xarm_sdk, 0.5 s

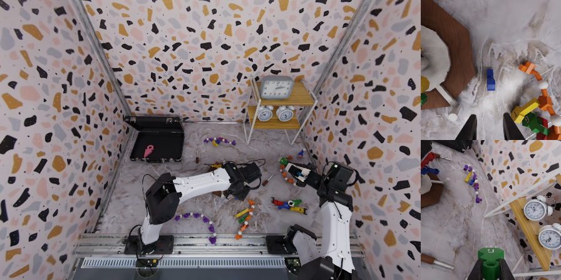R 262 -290 242, 79 52 -34, 58 -42 70, 15. L 196 -81 111, 19 -20 -96, -61 -79 5, 28. Camera -129 62 879, 64 -2 -77, 0 -100 2
right.set_servo_cartesian([262.4, -289.8, 241.6, 115.9, -39.2, 106.2])
right.set_gripper_position(132)
left.set_servo_cartesian([196.1, -81.1, 110.5, 177.2, -16.0, -36.7])
left.set_gripper_position(258)

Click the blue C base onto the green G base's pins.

right.set_servo_cartesian([255.7, -283.6, 238.5, 116.8, -41.1, 107.6])
right.set_gripper_position(0)
left.set_servo_cartesian([200.7, -88.1, 65.5, 180.9, -14.9, -39.1])
left.set_gripper_position(253)
